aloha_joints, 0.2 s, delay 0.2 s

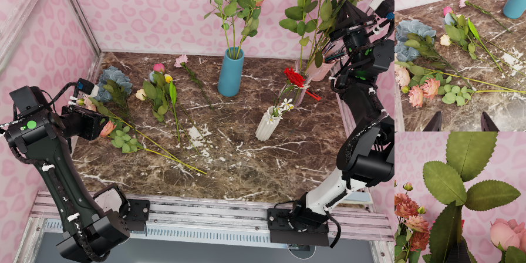R joints -14 103 81 54 -35 21, 512 -335 450, 81 39 43, 44 -90 -3, 0. L joints 37 55 71 -78 36 47, 209 334 279, 65 -25 -72, -34 -94 1, 42. Camera -122 28 871, 46 3 -89, 6 -100 0
[0.642, 0.966, 1.239, -1.359, 0.630, 0.820, 0.46, -0.246, 1.798, 1.405, 0.946, -0.620, 0.359, 0.00]

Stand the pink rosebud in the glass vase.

[0.642, 0.966, 1.239, -1.359, 0.630, 0.820, 0.45, -0.250, 1.876, 1.253, 1.143, -0.641, 0.352, 0.00]
